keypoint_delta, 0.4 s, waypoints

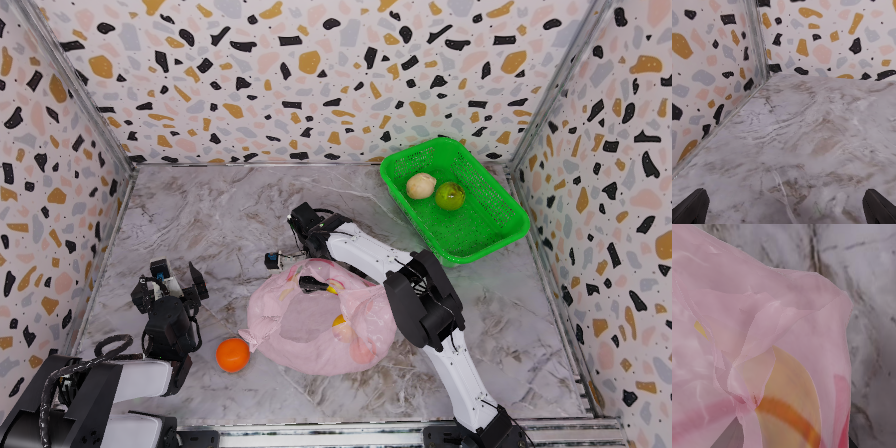R -58 902 442, -27 96 1, 1 0 100, 50. L -356 802 408, -39 18 90, 92 9 38, 94. Camera 924, 1 83 56, 100 -1 0

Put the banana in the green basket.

R499510499504500503504501494 L500500500
